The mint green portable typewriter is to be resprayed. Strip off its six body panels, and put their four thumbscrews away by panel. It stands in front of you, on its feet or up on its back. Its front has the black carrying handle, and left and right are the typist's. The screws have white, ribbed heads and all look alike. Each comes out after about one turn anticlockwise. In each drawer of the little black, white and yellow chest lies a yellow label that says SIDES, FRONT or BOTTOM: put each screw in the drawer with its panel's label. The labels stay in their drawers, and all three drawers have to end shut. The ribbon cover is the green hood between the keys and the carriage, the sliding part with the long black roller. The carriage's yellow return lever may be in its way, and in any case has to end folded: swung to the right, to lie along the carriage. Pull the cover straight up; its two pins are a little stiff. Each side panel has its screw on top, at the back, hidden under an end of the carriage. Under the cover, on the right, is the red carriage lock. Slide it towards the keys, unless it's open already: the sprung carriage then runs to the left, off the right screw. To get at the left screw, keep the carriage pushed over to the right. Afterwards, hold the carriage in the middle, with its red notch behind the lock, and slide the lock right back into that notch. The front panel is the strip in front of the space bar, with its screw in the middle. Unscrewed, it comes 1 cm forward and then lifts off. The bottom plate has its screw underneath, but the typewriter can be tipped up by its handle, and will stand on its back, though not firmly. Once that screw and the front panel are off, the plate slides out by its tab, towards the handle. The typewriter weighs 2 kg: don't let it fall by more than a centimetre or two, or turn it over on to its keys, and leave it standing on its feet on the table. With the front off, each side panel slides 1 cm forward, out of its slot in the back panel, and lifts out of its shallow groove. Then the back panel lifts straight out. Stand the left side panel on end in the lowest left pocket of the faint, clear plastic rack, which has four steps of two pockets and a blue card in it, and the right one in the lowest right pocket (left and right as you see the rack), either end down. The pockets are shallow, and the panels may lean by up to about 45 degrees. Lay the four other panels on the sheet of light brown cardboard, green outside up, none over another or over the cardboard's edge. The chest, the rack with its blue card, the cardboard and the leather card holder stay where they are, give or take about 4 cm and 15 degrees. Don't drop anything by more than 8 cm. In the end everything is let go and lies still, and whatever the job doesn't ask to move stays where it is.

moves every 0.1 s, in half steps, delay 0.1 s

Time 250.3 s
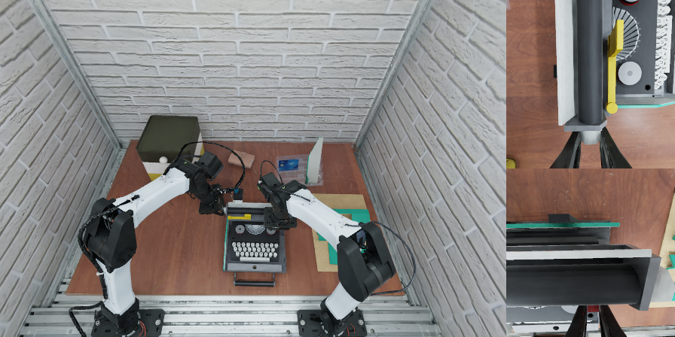C552 R522708345501599512600499497012 L474703358538592498497499400022

R503500491494498499490 L490502500
R503500491 L490502500
R502500492497498499504 L490502500
R502500492 L490502500
R502500492 L490502500
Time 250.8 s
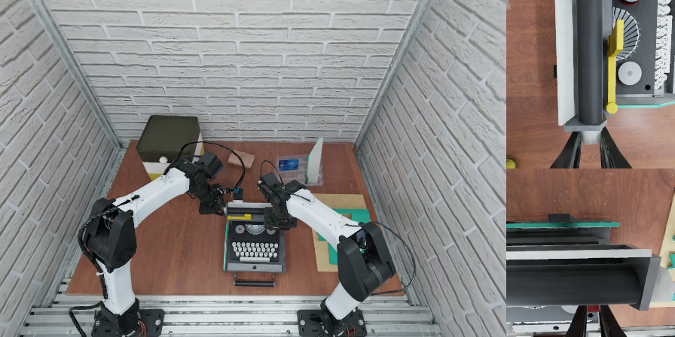C552 R522708345501599512600500497012 L474703358538592498497499400022

R503500493497498499490 L492502498
R504500495 L492502498
R504500495497498499504 L492502498
R504500495 L492502498
R502500496499498498490 L492502498
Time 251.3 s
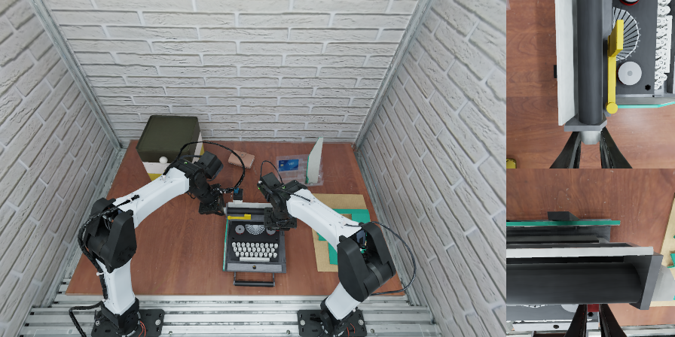C552 R522708345500599511600500497012 L474703358538592498497499400022

L492502498
L492502498
R503500498499500498504 L492502498
L492502498
R504500499499500498490 L492502498
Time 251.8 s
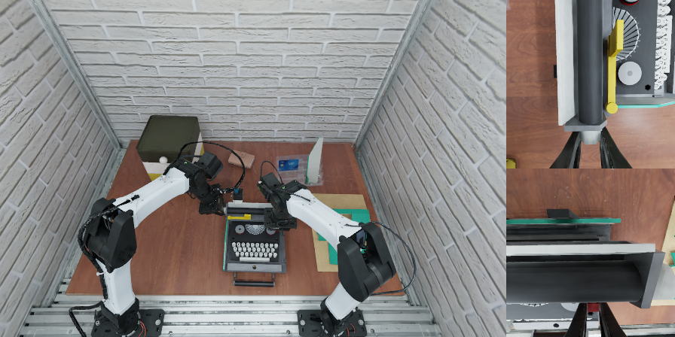C552 R522708344500599511600500497012 L474703358538592498497499400022

L492502498
R502500503502500499504 L493502500
R503500508503500498500 L494502499
R502500510506500498490 L497502499
R503500515508500497490
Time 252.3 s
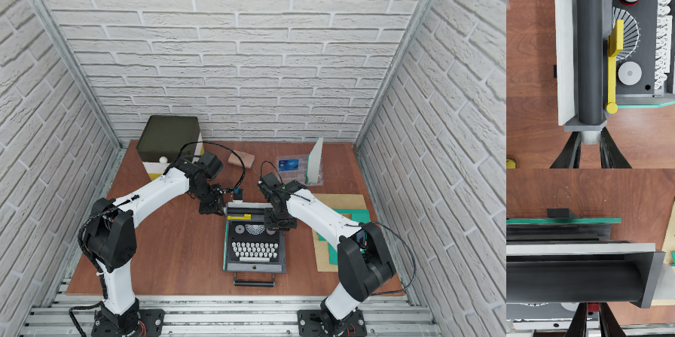C552 R522708344500599511600500497012 L474703358538592498497499400022

R504500519509500499490
R503500522510500498490
R503500522510500498504
R503500522510500498500
R503500522510500498490
R503500522510500498490
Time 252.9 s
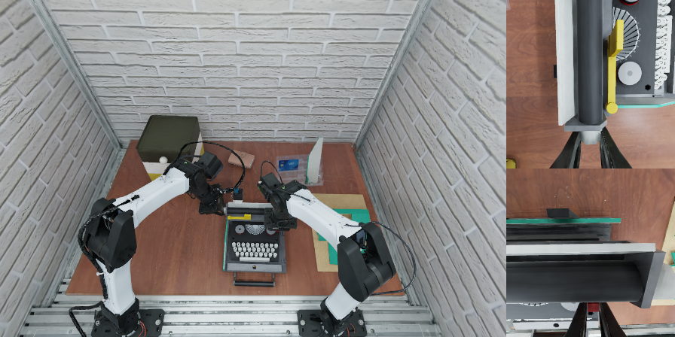C552 R522708344500599511600500497012 L474703358538592498497499400022

R503500522510500498490
R502500520510500498504
R501500519509498499500
R499500520509498499490
R500500517509498499490
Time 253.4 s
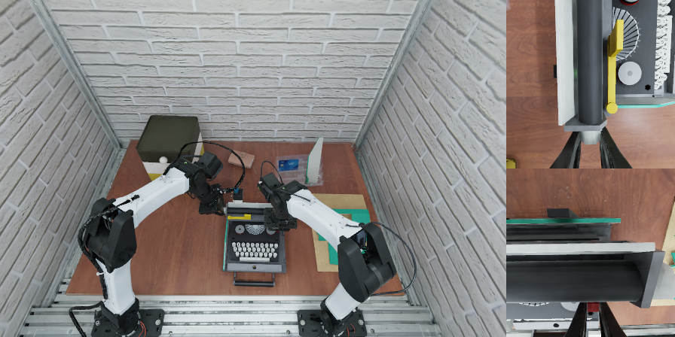C552 R522708344500599511600500497012 L474703358538592498497499400022

R498500518509498499504
R500500517509498499500
R500500514506498498490
R500500514506498498490
R500500514506498498504
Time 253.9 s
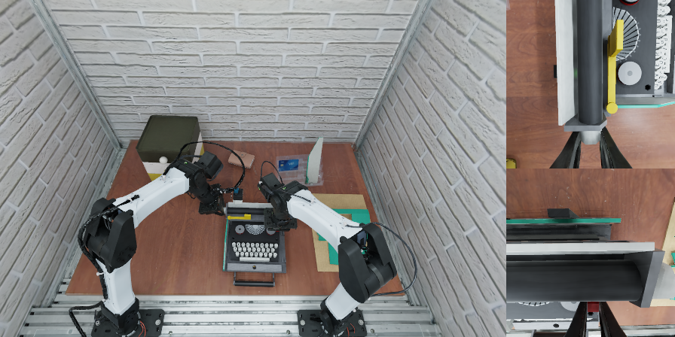C552 R522708344500599511600500497012 L474703358538592498497499400022

R500500514506498498500
R500500514506498498490
R500500514506498498490
R500500514506498498504
R499500513506498498500
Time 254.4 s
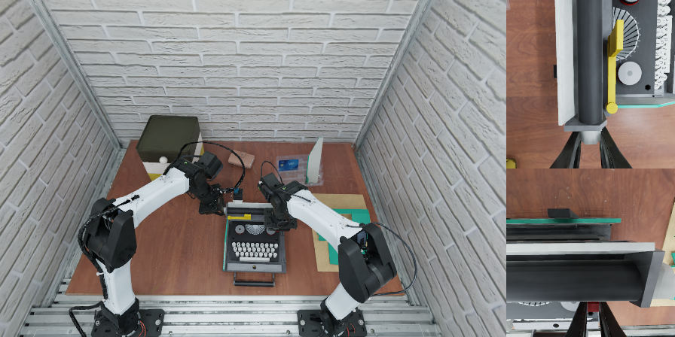C552 R522708344500599511600500497012 L474703358538592498497499400022

R499500513506498498500
R501500512504500499490
R500500507
R499500506502500499504
R499500506
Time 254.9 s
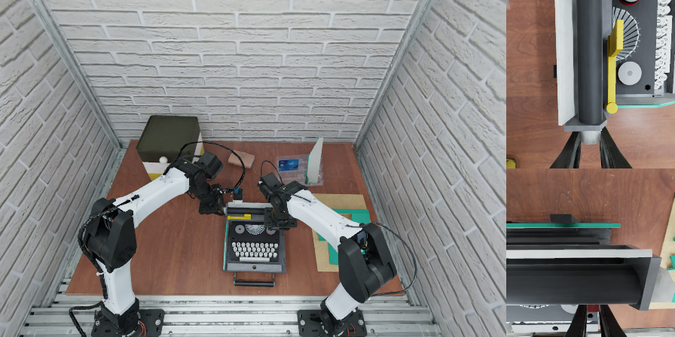C552 R522708345500599513600500498012 L474703358538592498497499400022

R499500506502500499490
R499500506
R501500504502500499504
R501500504
R501500504502500499490
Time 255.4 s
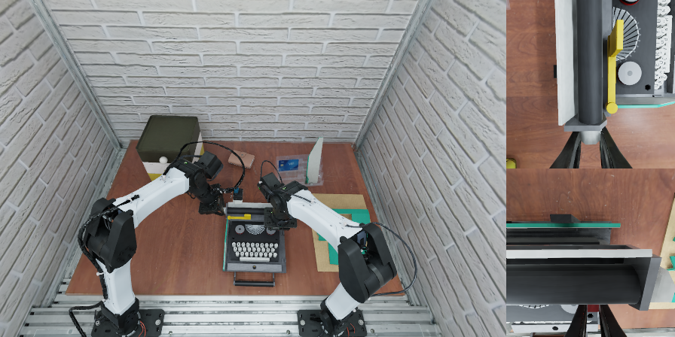C552 R522708345500599513600500498012 L474703358538592498497499400022

R501500504
R499500503500502500504
hold
R499500503500502500519 L499502498499500503516
R499500503500502500519 L499502498499500503516
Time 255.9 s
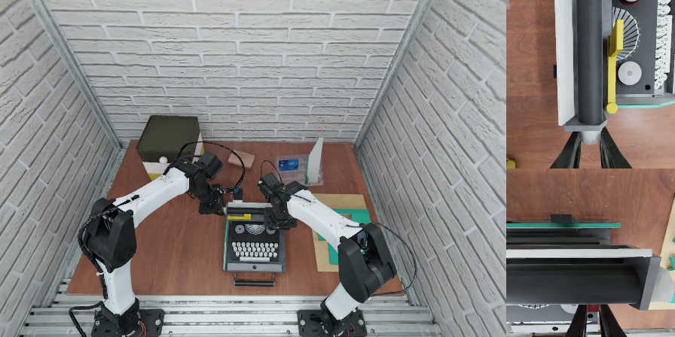C552 R522708346501599515600499499014 L474704358537593499497500400023

R497500495497506502513 L503500498498500501511
R493496483493508507500 L535488488497506485500
R493496483493508507500 L549480486498508480500
R491496484493508507500 L550478485498508477500
R494456480506504515500 L540442484506504474500
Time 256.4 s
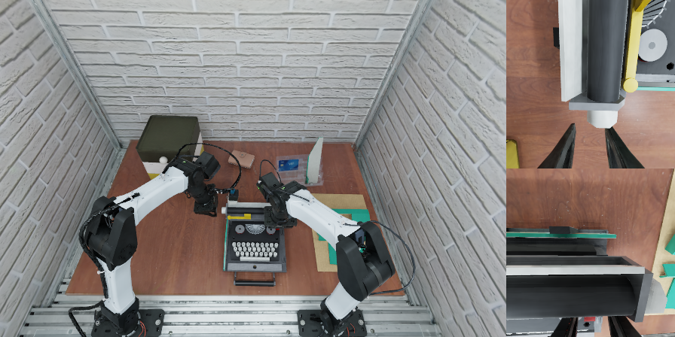C552 R523708348504598517600496500030 L468707360528596500501500400036

R493418476520498522500 L524408488516498470500
R498406477531472517540 L518394463515462475500
R505418479535450505540 L522392436508426480500
R513452486534426486526 L530422413497394482500
R514472493537410472505 L532454412490374482500
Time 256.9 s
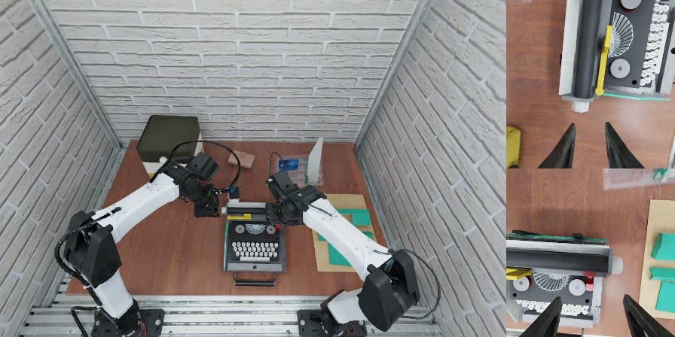C552 R524693348493593536600503509070 L472694351535593511516506401036

R515470497542400469500 L522496429487364482481
R514458503547396470500 L514518446491360480481
R511452509552394466500 L512538460496358473490
R506452508553394464500 L512544465503360469500
R500456507554394455500 L514546468508360465500
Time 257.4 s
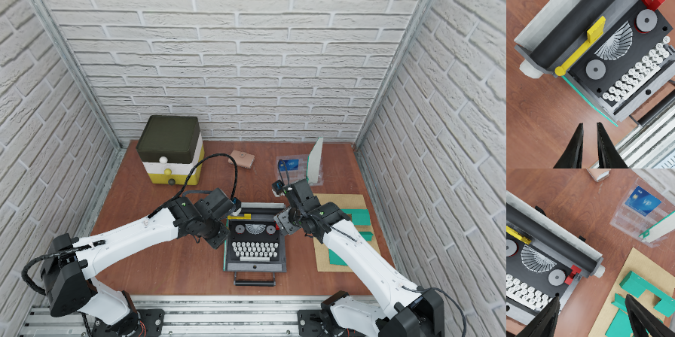C552 R530686348487582555579476556074 L476698332523594526576500435018

R497456507558396450500 L518544470511360463500
R496454505562402445500 L514520493512394468500
R496452505565406443500 L508506512510428476500
R495450506568410443500 L500498522509458484500
R495448506569412442500 L498496518508474490500
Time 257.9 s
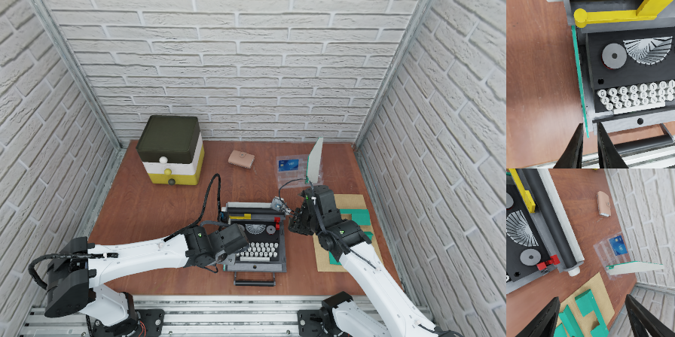C552 R535678349478566572530434569074 L478706324513591540599491488018

R492448506571412441500 L497496514505484494500
R488446504573410440500 L496498512504490495500
R478460500554428455500 L497500509503494498500
R468474496535446473500 L499500506
R462486490518462487500 L498498504
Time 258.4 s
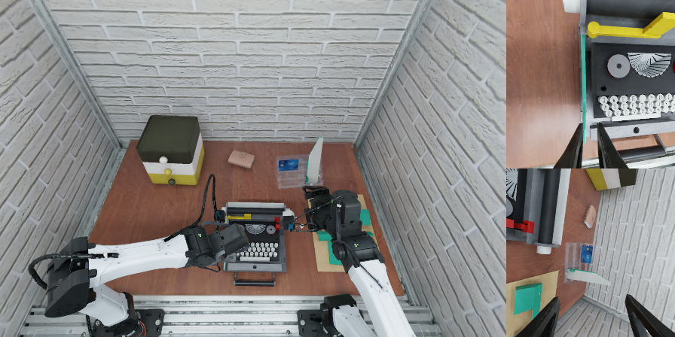C552 R540671352468547582481412543074 L478706326513589543599487497018

R468494488509474496500
R475498488504482499500
R478500489504484502500
R482502491501488502500
R485500493501492502500
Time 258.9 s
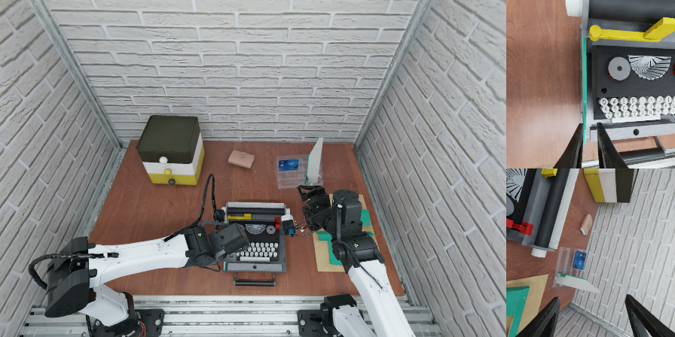C552 R537670351461545581472411536074 L478705326513589544599487497018

R491498497
R496498498
hold
hold
hold
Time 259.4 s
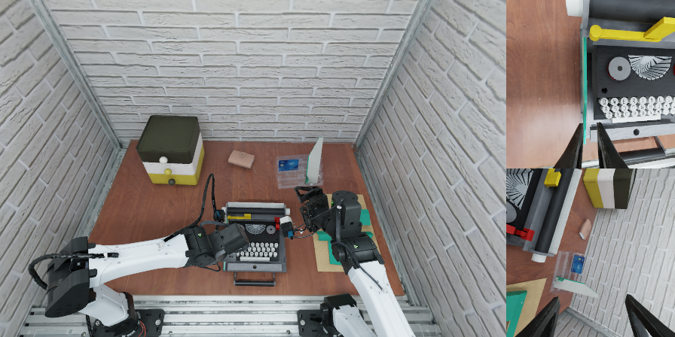C552 R535669351458544580471410534074 L478706326513589544599487497018

hold
L498516508497500507500
L497528517495500511500
L498536521495500513500
L503536518495502513500
L509526513494502509500
L512516511496502505500
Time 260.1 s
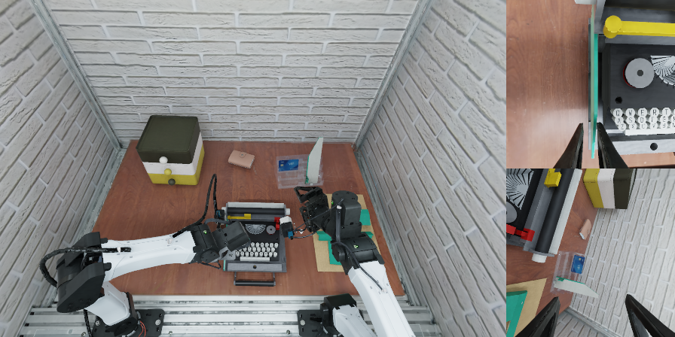C552 R535669351458544580471410534074 L476711329505591542600495498018

L515512511497502502500
L517510510497502502500
L520508511
L518508509497502502500
L518508509
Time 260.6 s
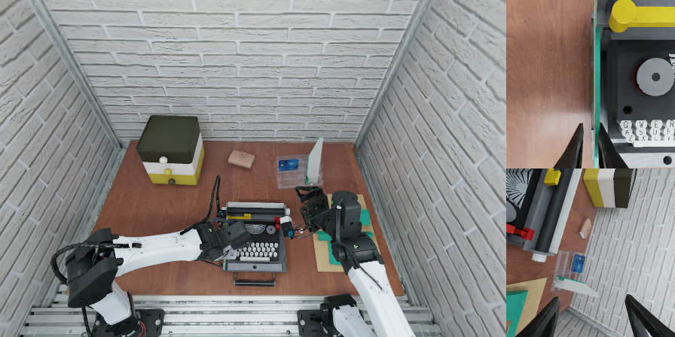C552 R536669351459544580472410534074 L475715330501592540600499498018

L517504507
L513502505
L515498504
L515498504
L515498504
L515498504
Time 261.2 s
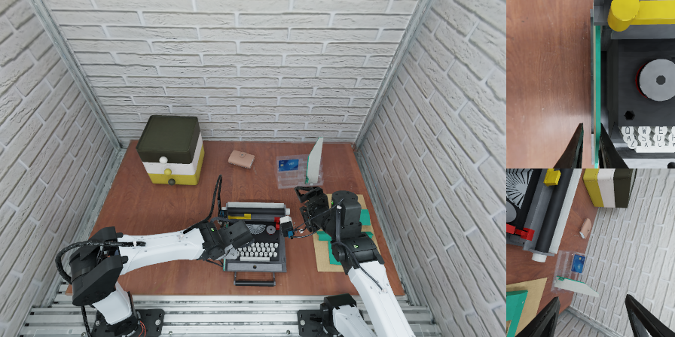C552 R536669351459544580472410534074 L476716331500592540600501498018

L514498503
L510500500
L506500498
hold
hold
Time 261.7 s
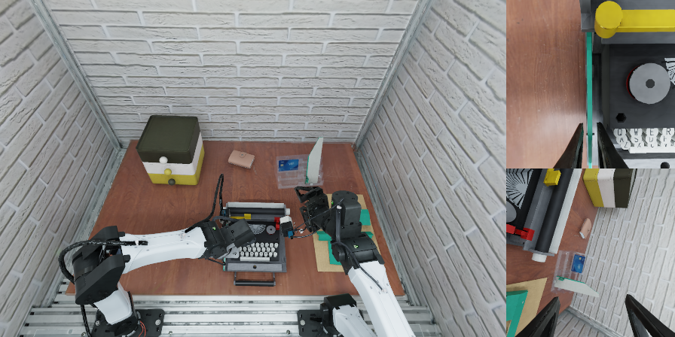C552 R536669351459544580472410534074 L477715331501592539600499497018

hold
hold
hold
L499500498500500500483
L499500498500500500483
L499500498498500501495
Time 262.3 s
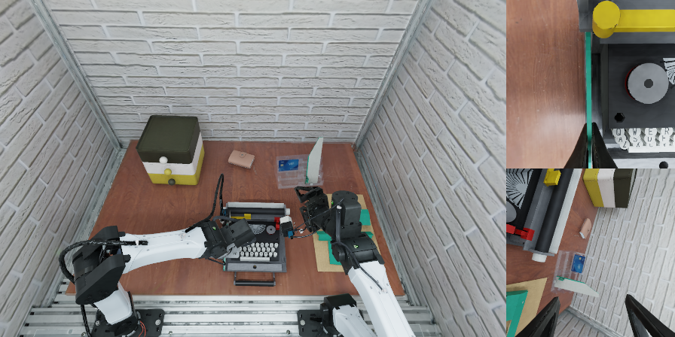C552 R536669351459544580472410534074 L478715331502592539600499497004

hold
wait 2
L499500488
L500502478
L500502478
L497500482
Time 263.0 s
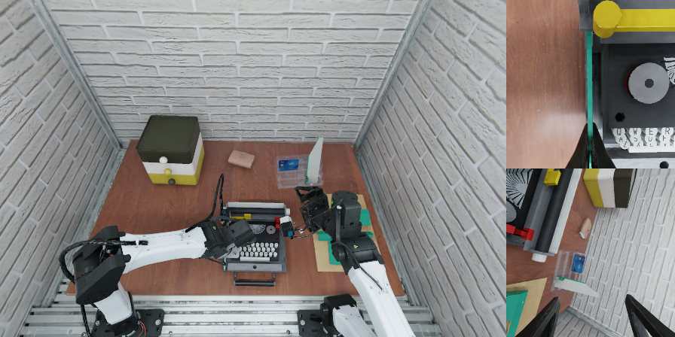C552 R536669351459544580472410534074 L477715331501592539600500497004

L498494487501498497498
L498488490501498494498
L498488490
L498488490
L480488489
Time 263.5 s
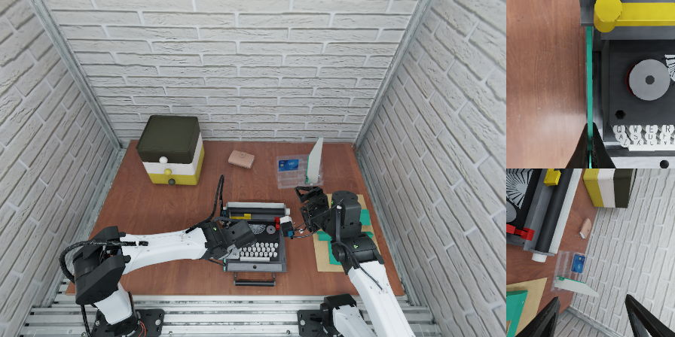C552 R536669351459544580472410534074 L477715330501592539600500498004

L463486489
L464488491
L455494495
L457500498
L454502500
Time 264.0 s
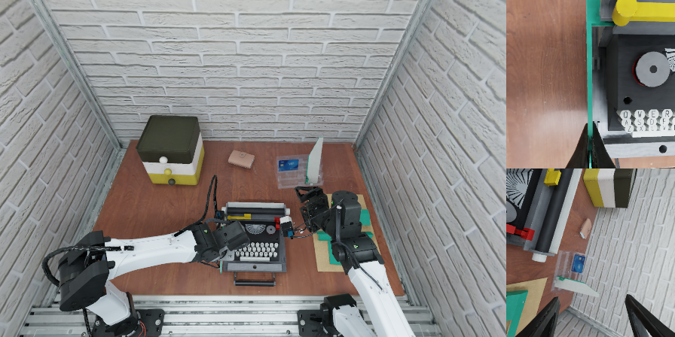C552 R536670351459544580472410535074 L474713328504592539600496498004

L461498500
L467498501
L470498499
L470500502
L471500501
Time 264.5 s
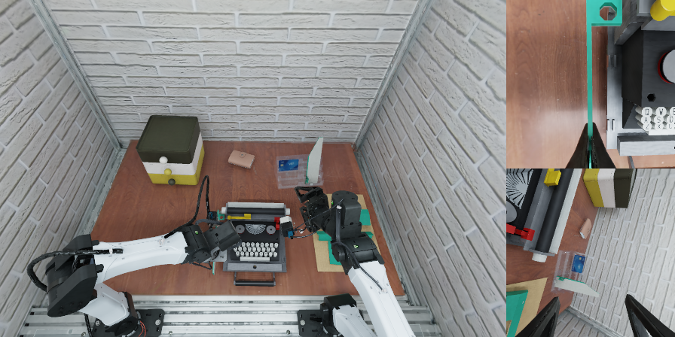C552 R536670351459544580472410535074 L468713327504592538600497498003

L472500502
L480500502
L483500504
L488500504
L488502504
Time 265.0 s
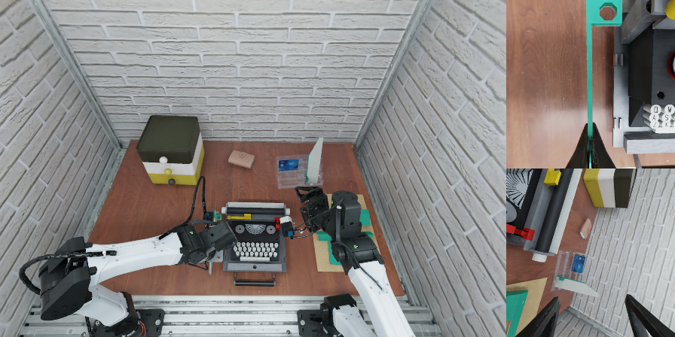C552 R536670351459544580472410535074 L466713327504592538600497498003

L488502504
L488502504
L492500503
L496498505
L501498504
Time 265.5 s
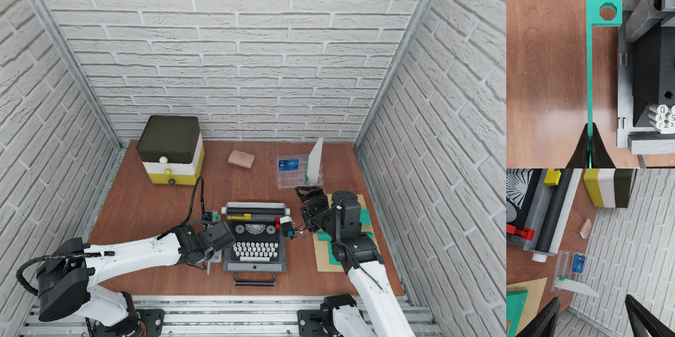C552 R536670351459544580472410535074 L465713327503592538600497498003

L499498503
hold
hold
R464506486503498505500 L502444503497520495498
R427512472508500509500 L505388504491542487498
R402512463512502514500 L511336502485558479498
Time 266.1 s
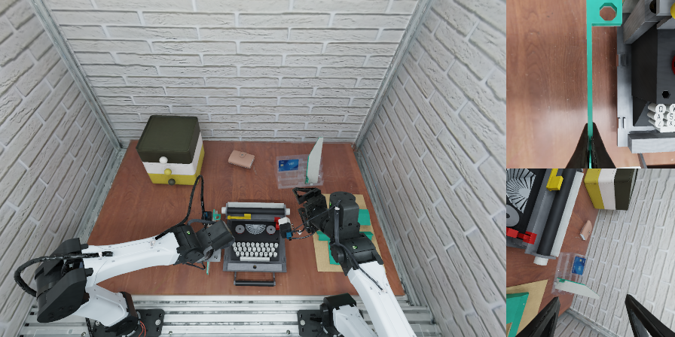C552 R532671349456544578471411534074 L464711328505592538600497494003

R407500474519512516500 L520312498481570476498
R419488488522522521500 L528324488476582480498
R421486494523526523500 L532346480471590483498
R457480508519528521500 L555398491470590484498
R492470523515528519500 L579442501471588483498
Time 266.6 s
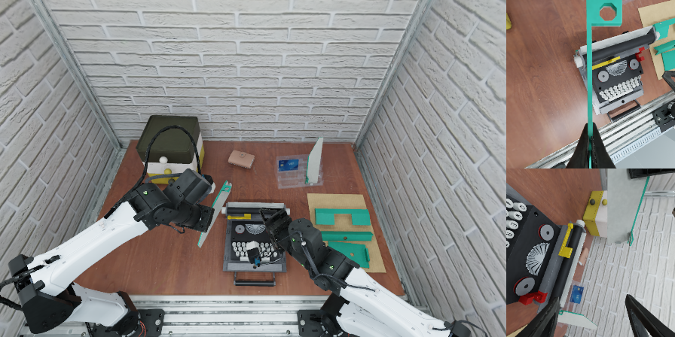C552 R507678337446538575472408527074 L468672335534589529589479460004

R519460531514526517500 L597498510474582479498
R517460525510518515500 L607524518479576473498
R511468516508512512500 L599556519485572464498
R509474513507510510500 L592574521490570458498
R505476511506508508500 L570552513495552462498
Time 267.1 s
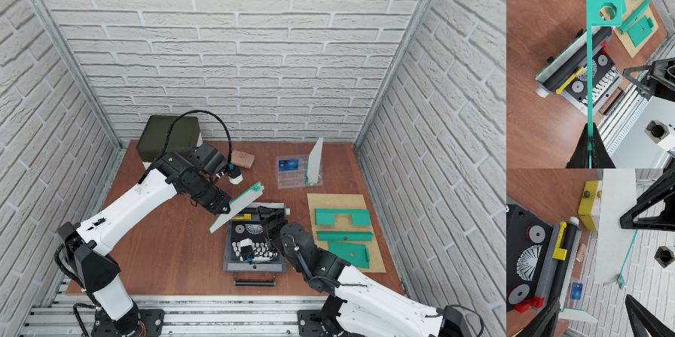C552 R507677339452534581478406526074 L483675342548588499562465430004

R503482508505504507500 L551526504498536470498
R501488504 L539498497500522476498
R498492501 L531486496499514481498
R497496499 L525490495497510485498
L522492492494508487498
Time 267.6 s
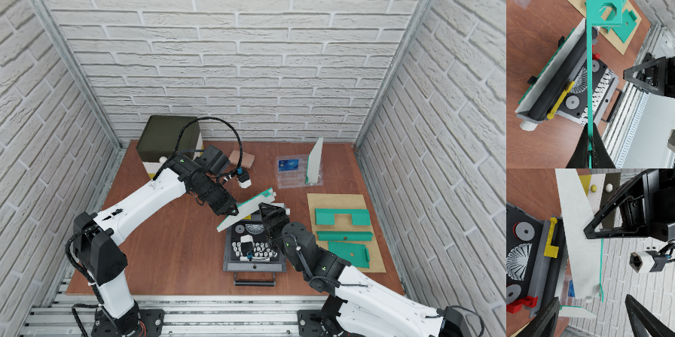C552 R508675340454530583482405525074 L488681343556583491546460421004

L518494495495506489498
L515496497494504492498
L510500500
L506500501
hold
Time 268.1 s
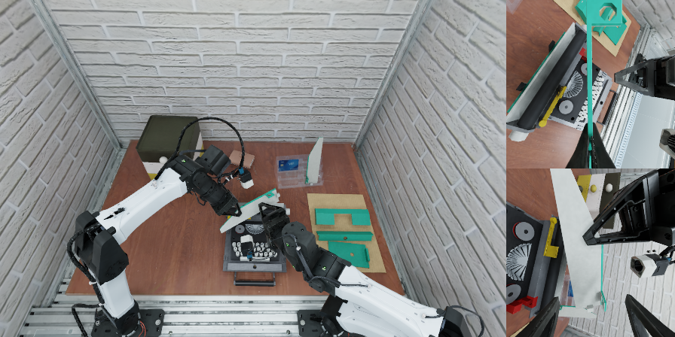C552 R508675340454530583482405525074 L490681342560579487542456421004

L499494503
L499494503
L499496503
hold
hold
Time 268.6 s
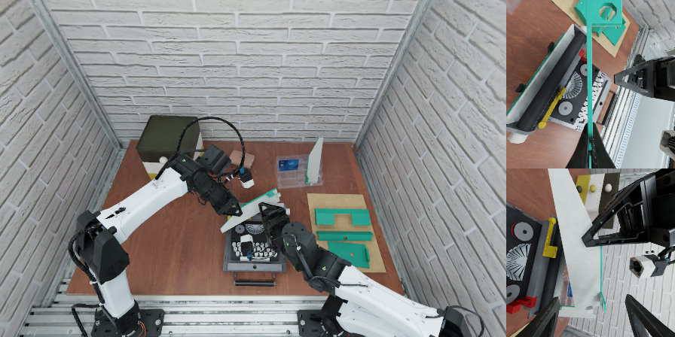C552 R508674340454530583482405524074 L491680343560579487541455421003

hold
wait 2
R494510516494500495500
R489518530490500490500
R491518528490498490500
R488528521489496488500
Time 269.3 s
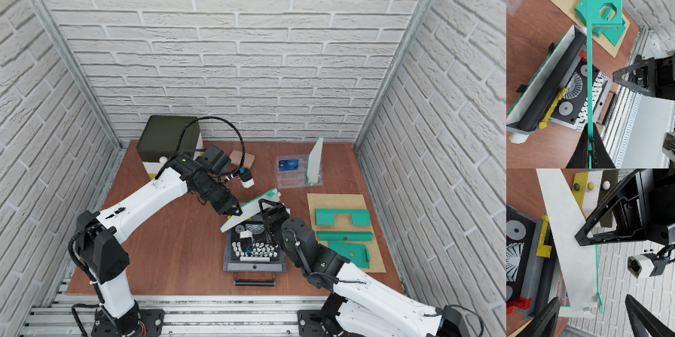C552 R507673343455531584482405526074 L491680343560579487541455421003

R489528512490496490500
R487516514493496493500
R487518516493496490500
R491522516493496490500
R492520513493496490500
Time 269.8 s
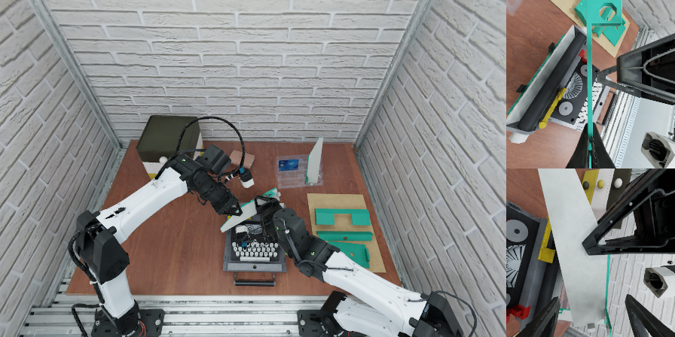C552 R505677348456538581477408531074 L491680343560579487541455421003

R494518509494498492500
R493516507495498493500
R494520509494498492500
R496518505495498493500
R497514507495498493500
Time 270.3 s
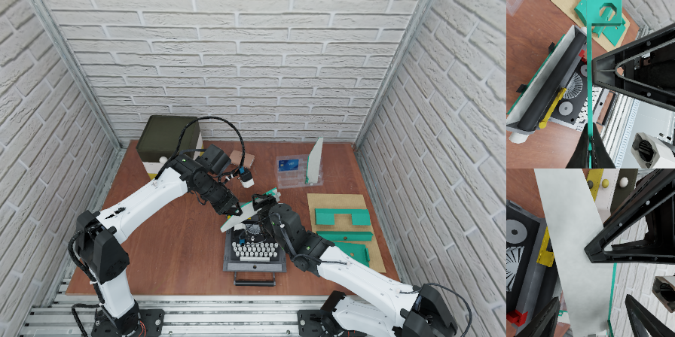C552 R503679350457541580475409533074 L491680343560579487541455421003

R496514505495498493500
R496514505495498493500
R498516501495498493500
R502516499497498495500
R503514498497498495500
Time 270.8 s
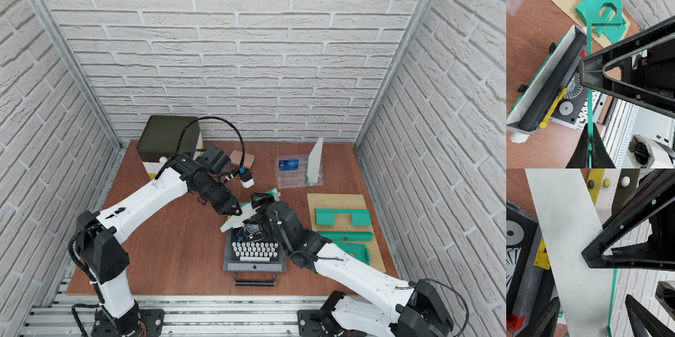C552 R502679351457542580474409534074 L491680343560579487542456421003

R503514498497498495500
R502514499498498494500
R501514497498498494500
R501512497
R502512496
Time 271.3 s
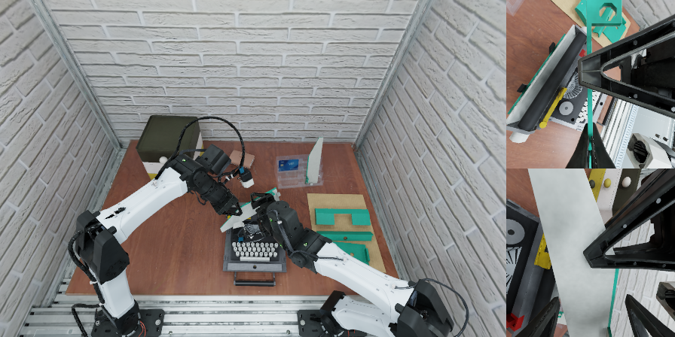C552 R502679351457542580473410534074 L490680343560579487542456421003

R501510497
R502508499
R502506499
R502506499
R502506499
R502506499
R502506499
R502504499
hold
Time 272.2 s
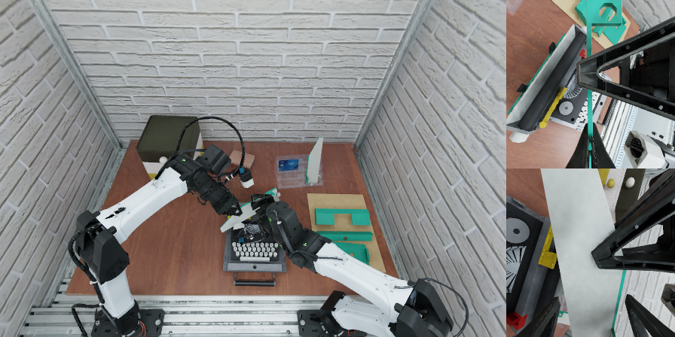C552 R503680351457544579472410534074 L490680343560579487542456421003

hold
hold
R500498500500500500468
R500498500500500500468
R500500500500500500483
R500500500498500501491
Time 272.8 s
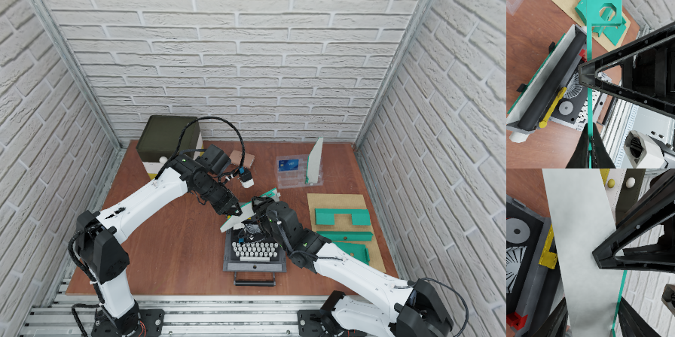C552 R503680351457544579472410534052 L490680343560579487542456421003

R500500500498500501491
R500500500500500500491
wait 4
L500500500500500500521
L500500500500500500521
L500500500500500500515
R498496501
R498494501
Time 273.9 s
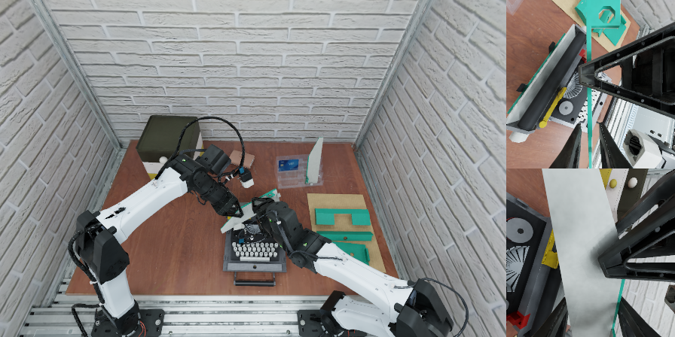C552 R503681351458545579471411535052 L490680343560579487542455421023

R498494501
R499494503 L471464510513500491500
R499494503 L442428521525502480500
R498494501 L424426552536510471500
R498494501 L426438568542520466500
R531496542494518533490 L439488584544532465500
R567494583488538564490 L457526588545542464500
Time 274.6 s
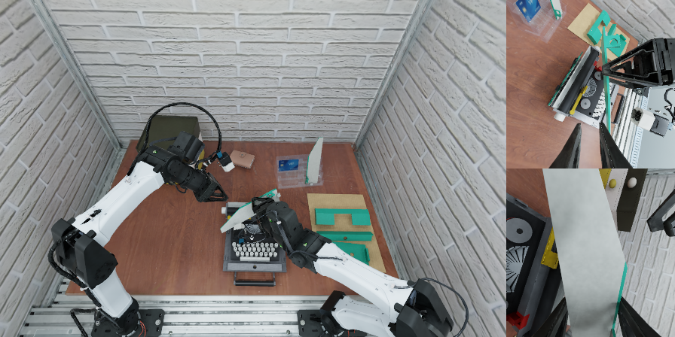C552 R503681351457544579472411535052 L477670354569572501538464415023

R591494614483554592490 L476578570551546462500
R586490621484554606490 L489620551555548460500
R574480617485552615490 L504644527559544459500
R572470618488552620490 L514636524567540456500
R569478613492552622490 L517632525572536453500
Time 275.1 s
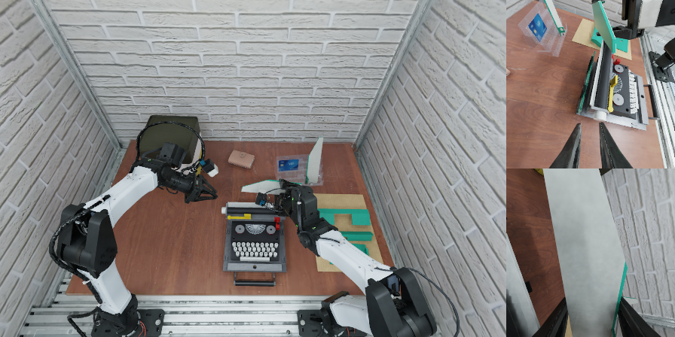C552 R525685374472537588532417545052 L469690365582557501515481403023

R564478614497554626490 L518626529573534452500
R544488591504544611490 L515578526559526462500
R529496570509536598490 L514528517545520474500
R519502552513530586490 L513482508534514482500
R518510544514528580490 L512476499523510487500
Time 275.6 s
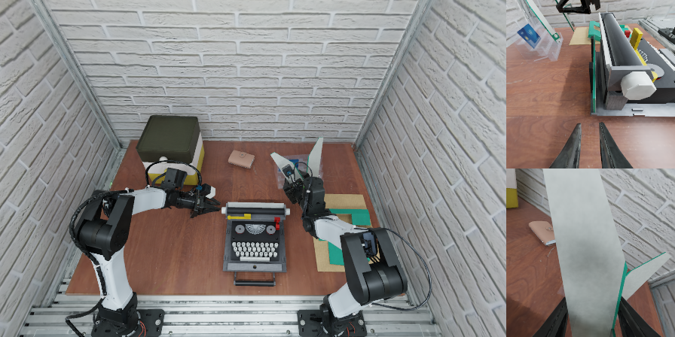C552 R538692391483530594586458529052 L470712368591541504501507400023

R521528537511530575490 L507486493510508490500
R524542532510530574490 L505490489507506493500
R518522522510522554490 L504496488502506496500
R514498513512516535490 L502500489
R510474508512510521490 L502498492
